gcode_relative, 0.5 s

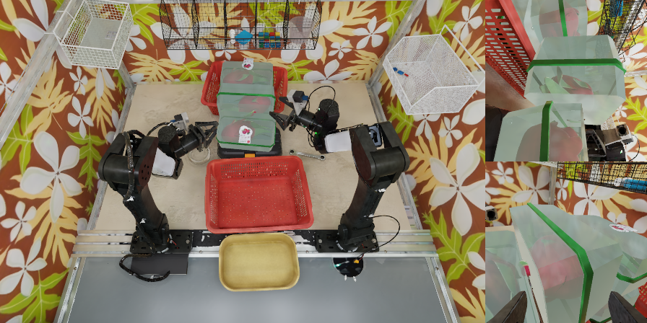R 435 -90 184, 55 84 -3, 83 -54 12, 70. L 376 135 142, 63 -78 -6, -7 -13 99, 41. Camera -185 27 887, 49 1 -87, 0 -100 -1

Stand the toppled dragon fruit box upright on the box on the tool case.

T1 G91 G1 X2.9 Y13.7 Z0.9 A0.0 B0.0 C0.0 S70.8
T2 G91 G1 X0.1 Y0.0 Z0.5 A0.1 B-0.4 C-0.4 S36.0
